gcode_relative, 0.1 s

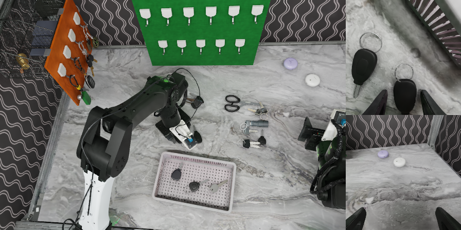R 364 -343 88, 93 -16 -33, -18 -98 -4, 90. L 344 99 14, -19 -16 -97, -65 76 1, 44. Camera -3 -1 868, 44 13 -89, 7 -99 -11

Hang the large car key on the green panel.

T2 G91 G1 X0.7 Y-0.6 Z2.0 A-0.2 B-0.2 C0.0 S38.4
